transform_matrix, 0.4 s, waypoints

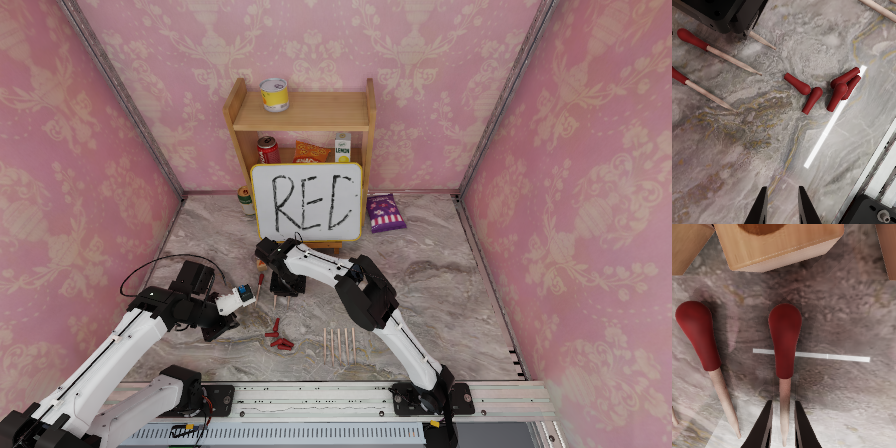R 290 88 14, 3 12 -99, -1 -99 -12, 16. L 166 209 111, 18 -35 -92, -87 -49 2, 22. Camera -122 -64 874, 63 0 -78, -1 -100 -1
right matrix: 1.000 -0.008 0.029 0.290 -0.011 -0.992 0.122 0.088 0.027 -0.122 -0.992 0.014; gripper: 0.016
left matrix: 0.458 -0.870 0.180 0.166 -0.796 -0.492 -0.352 0.209 0.395 0.018 -0.919 0.111; gripper: 0.022

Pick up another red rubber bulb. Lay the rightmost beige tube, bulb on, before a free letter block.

right matrix: 1.000 -0.008 0.025 0.254 -0.011 -0.995 0.103 0.039 0.024 -0.104 -0.994 0.052; gripper: 0.015
left matrix: 0.684 -0.710 0.165 0.176 -0.674 -0.702 -0.227 0.185 0.277 0.044 -0.960 0.094
